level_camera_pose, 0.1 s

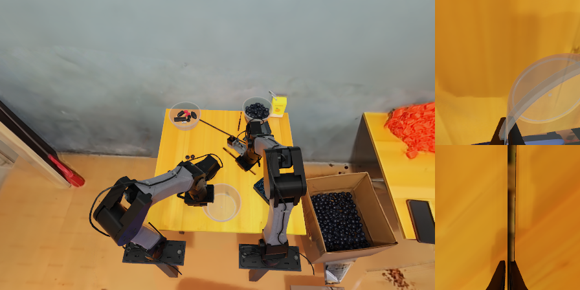R 112 986 545, -19 96 19, 70 0 71, 7. L -49 956 363, 15 99 -2, 99 -15 -2, 4. Camera 1000, 0 84 54, 100 0 0
R528746386481596519570500571007 L488739341515599498599485498004

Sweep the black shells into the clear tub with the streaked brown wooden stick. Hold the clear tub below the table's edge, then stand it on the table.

R528748385482597517571501570000 L488739341515599498599485498000
